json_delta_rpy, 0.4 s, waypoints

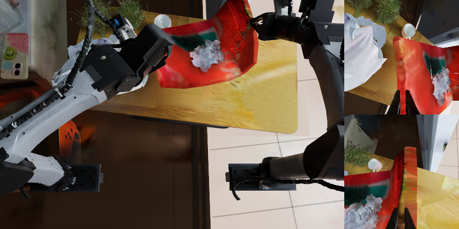R 422 -251 220, 58 44 -69, 28 -90 -34, 10. L 309 46 235, 59 -13 -80, 35 -85 39, 9. Camera -2 0 871, 23 -3 -97, 0 -100 3

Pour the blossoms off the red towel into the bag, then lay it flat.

{"right": {"position": {"x": 43.4, "y": 81.0, "z": 49.8}, "rotation": {"roll": 6.0, "pitch": -8.1, "yaw": -6.9}, "grip": 0.00}, "left": {"position": {"x": 47.6, "y": 106.6, "z": 41.2}, "rotation": {"roll": -1.1, "pitch": -7.4, "yaw": -4.1}, "grip": 0.00}}
